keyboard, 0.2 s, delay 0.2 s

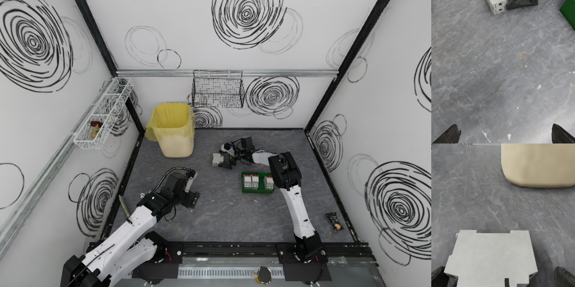R 33 865 618, -93 37 7, 7 -3 100, 93. L -113 753 352, 32 77 55, 87 -1 -49, 81. Camera 888, 0 76 65, 100 0 0

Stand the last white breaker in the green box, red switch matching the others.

L> x1
